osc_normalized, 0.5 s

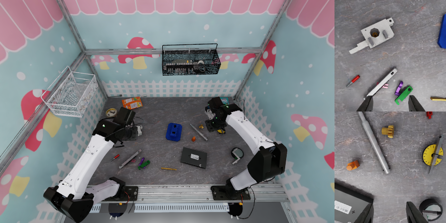R 316 -228 166, 24 -3 -97, 27 -96 9, 42. L 238 235 233, 44 -1 -90, -1 -100 1, 43. Camera -125 46 876, 63 -1 -78, -1 -100 0

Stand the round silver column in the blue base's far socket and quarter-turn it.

[0.182, 0.105, -0.314, -0.051, 0.151, 0.230, 0.10, 0.000, 0.000, 0.000, 0.000, 0.000, 0.000, 0.09]
